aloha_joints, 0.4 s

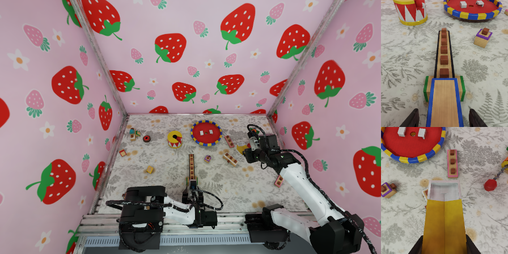R joints 12 63 52 -39 -2 -2, 297 -233 189, 61 16 -78, 26 -96 1, 38. L joints -89 99 41 -31 -63 -88, 150 60 69, 89 -1 -45, -1 -100 0, 52. Camera -114 86 904, 63 -2 -78, -2 -100 2
[-1.557, 1.724, 0.713, -0.542, -1.104, -1.542, 0.56, 0.213, 1.098, 0.901, -0.688, -0.026, -0.040, 0.41]

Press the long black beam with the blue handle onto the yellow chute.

[-1.555, 1.732, 0.723, -0.566, -1.109, -1.555, 0.56, 0.213, 1.098, 0.901, -0.687, -0.026, -0.040, 0.00]
